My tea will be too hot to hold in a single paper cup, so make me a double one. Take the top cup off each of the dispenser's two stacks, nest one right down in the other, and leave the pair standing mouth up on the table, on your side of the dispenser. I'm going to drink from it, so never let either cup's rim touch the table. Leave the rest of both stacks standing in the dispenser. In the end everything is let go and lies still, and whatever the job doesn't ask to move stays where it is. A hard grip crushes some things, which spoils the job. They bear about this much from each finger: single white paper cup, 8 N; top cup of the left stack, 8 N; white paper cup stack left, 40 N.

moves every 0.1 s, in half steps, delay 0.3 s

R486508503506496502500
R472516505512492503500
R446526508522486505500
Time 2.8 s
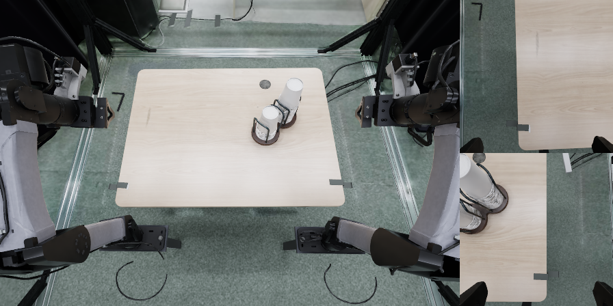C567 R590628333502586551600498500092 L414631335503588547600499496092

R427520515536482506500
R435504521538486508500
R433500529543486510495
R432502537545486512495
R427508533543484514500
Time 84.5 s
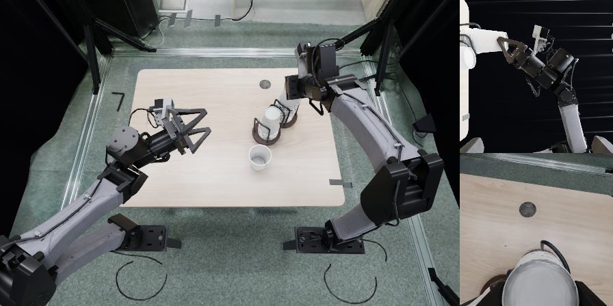C567 R551656378490574567599499517057 L486633331587498549499400496092

hold
hold
hold
hold
hold
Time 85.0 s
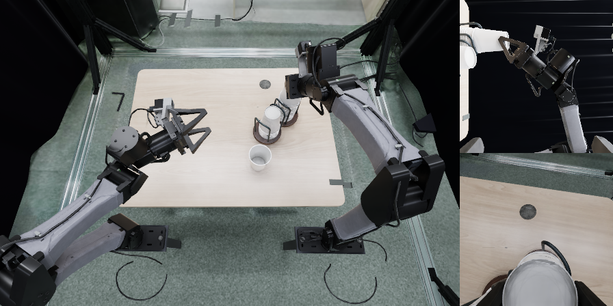C567 R551655378489573568599499517057 L486633331587498549499400496092

R502504498
R500504498
R500506498
R500508496
R502518492494500498500
R503548484482500495500
R505564484478500493500
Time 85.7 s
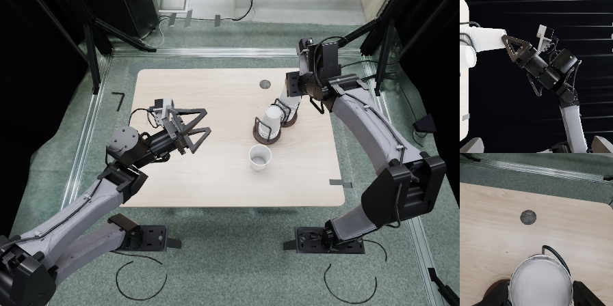C567 R551651380488569572599499516056 L486633331587498549499400496092

R505564484478500495500
R505562484478500495500
R503556486482500495500
R501544488486500497500
R502528490492500498500
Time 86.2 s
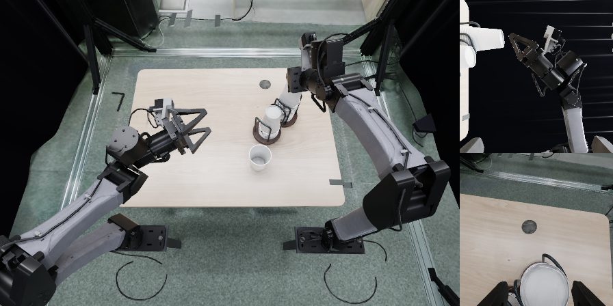C567 R551649380488567573599500516056 L486633331587498549499400496092

R502510496
hold
hold
hold
R498498502500500500521
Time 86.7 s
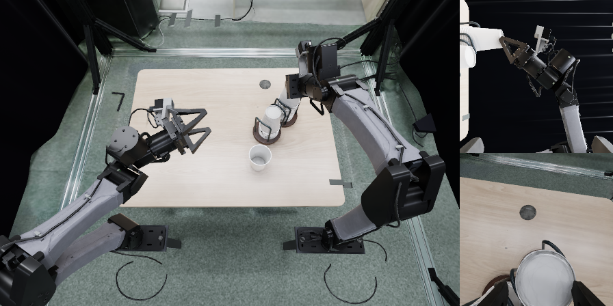C567 R551655378489573568599499517056 L486633331587498549499400496092

R500496502500500500521
R504504506
R511510512498500500493
R509510512498500498493
R509512512498500498504
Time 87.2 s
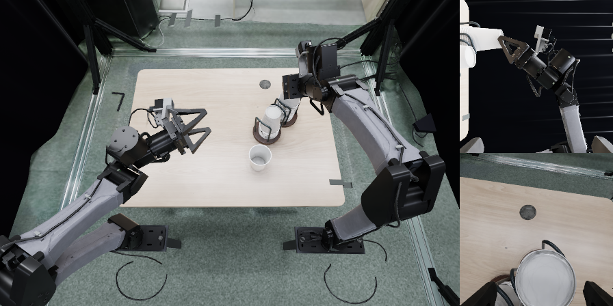C567 R551655378489573568599499517076 L486633331587498549499400496092

R505506512498498498507
R505504512
R503504512
R498502510500498500500
R494500510
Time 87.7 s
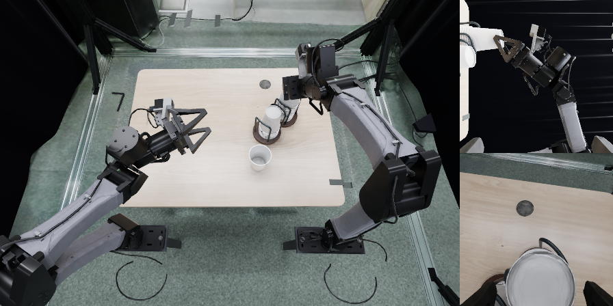C567 R552660379491575565599499515076 L486633331587498549499400496092

R494498510
R494492508
R496488508
R496486508
R496488508
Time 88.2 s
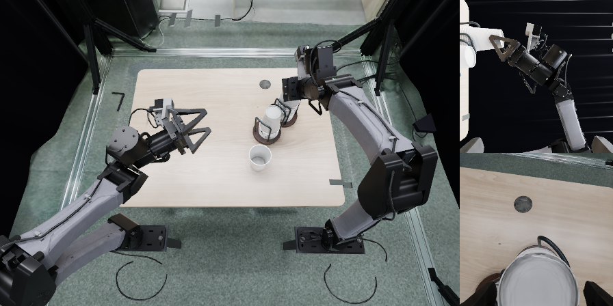C567 R553662379491576564599499515076 L486633331587498549499400496092

R496486508
R496486508
R496488508
R496488508
R496488508
R496490506
R498494504
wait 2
R500498502500500500479
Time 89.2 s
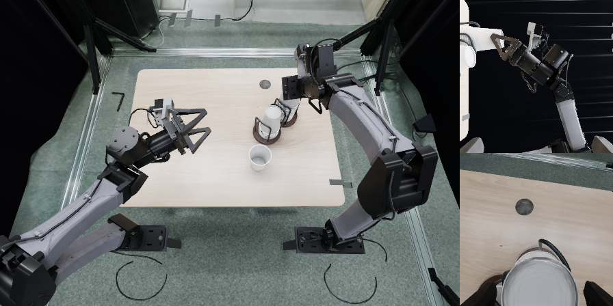C567 R552661380491576565599499516076 L486633331587498549499400496092

R500498502500500500479
R500498502500500500489
hold
hold
hold
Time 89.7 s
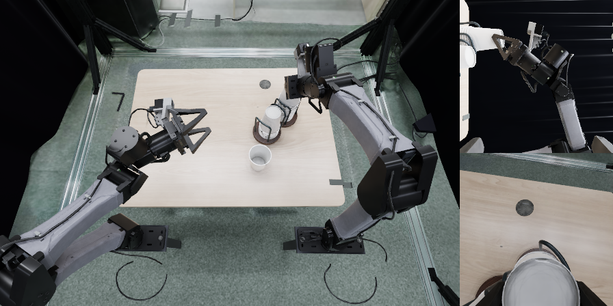C567 R552660380490576565599499516058 L486633331587498549499400496092

hold
hold
hold
hold
R500502498500500500506
R500502498500500500506
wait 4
R500502498500500500492
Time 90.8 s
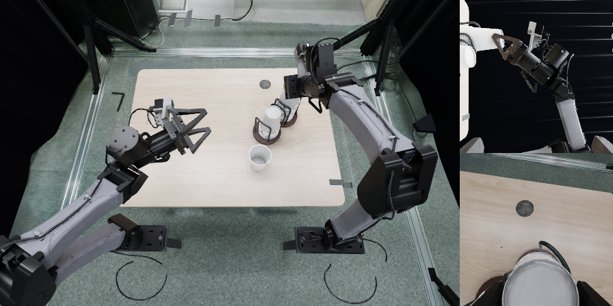C567 R552660381490575565599499516062 L486633331587498549499400496092

R500502498500500500492
R500502498500500500495
hold
hold
hold
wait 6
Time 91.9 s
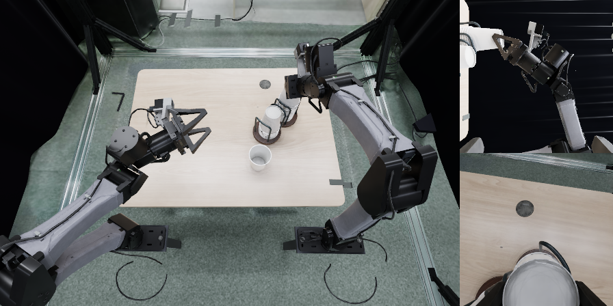C567 R552660381490575565599499516057 L486633331587498549499400496092

hold
R500496498500500498500
R498492496502500496500
R496490494504500494500
R496486494504502492500
R492484492506500490500
R492480492506500490500
R496478492506500492500
R498478494506502492500
R500476494506502494500
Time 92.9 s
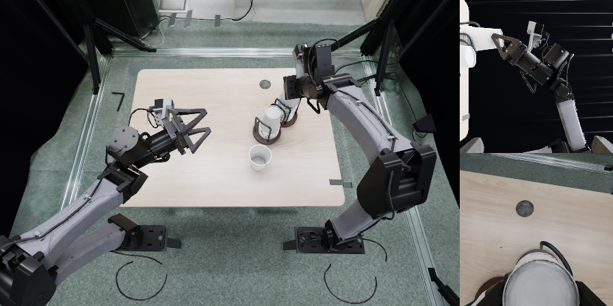C567 R551660380492575566599497517057 L486633331587498549499400496092

R500474494506502494500
R502474494504502496500
R502472494504502496500
R502472496504502496500
R502472494504502496500
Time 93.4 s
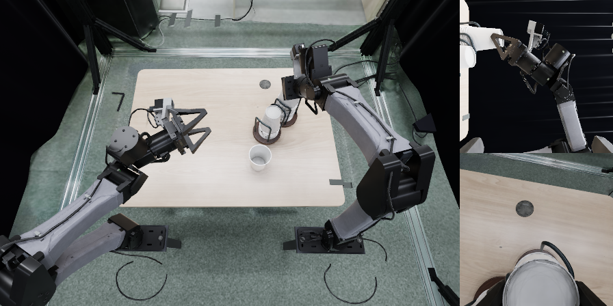C567 R550660380493575566598494517057 L486633331587498549499400496092

R502472494504502496500
R502472494
R502472494
R502472496
R502476500
R500500500500500500500
R500500500
R500506500
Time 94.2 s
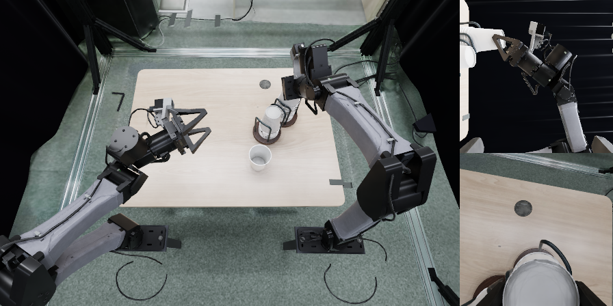C567 R550658379495575567598492516057 L486633331587498549499400496092

R498506500
R498506500
R498504502
R498504502
R500502504500500500500
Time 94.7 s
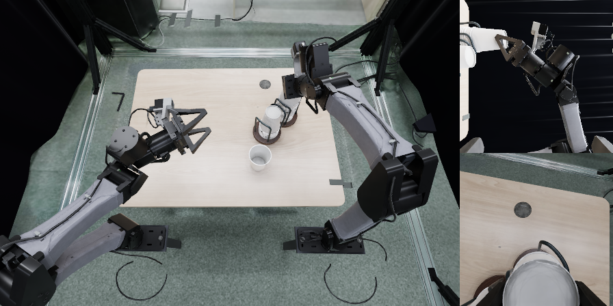C567 R550657379495574567598492516057 L486633331587498549499400496092

R500500504
R498500506
R500498506
R500498508502500500500
R500498510
R500496510
R500496510
R500494510
R500494510504500500500
R500496508
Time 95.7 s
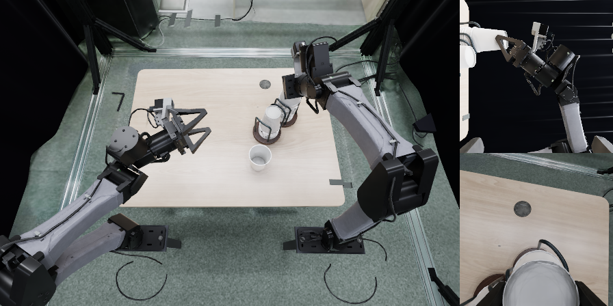C567 R551657379495574567598492516057 L486633331587498549499400496092

R500498506
R500496506
R500494506
R500492506
R500494506
R500498506
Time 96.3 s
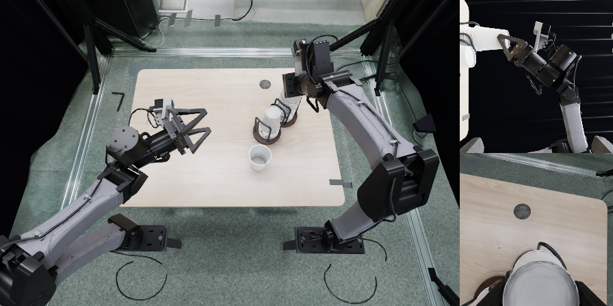C567 R551655379495574567598492516057 L486633331587498549499400496092

R500502504
R500504504
R500504504
R500504504
R500504504
